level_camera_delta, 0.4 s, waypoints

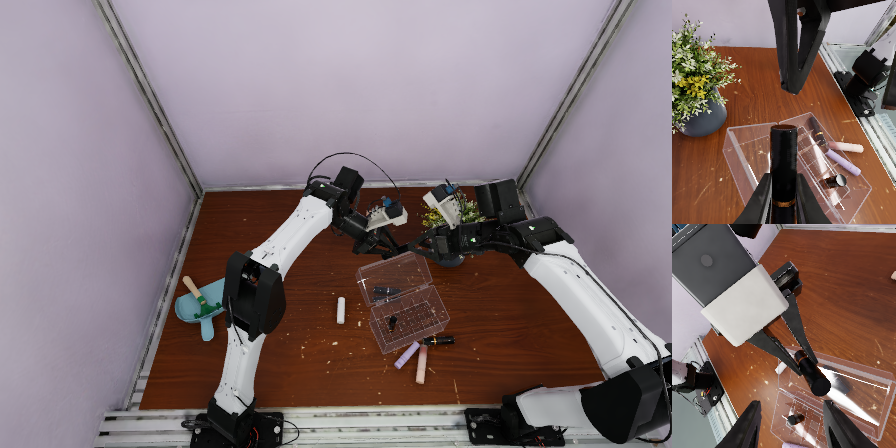R 164 603 427, -76 57 30, 62 49 61, 44. L 119 661 452, 82 51 -26, -21 -16 -97, 18. Camera 868, -2 78 63, 100 2 0

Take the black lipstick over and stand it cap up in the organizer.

R500487504504500505501 L498468488506505492482
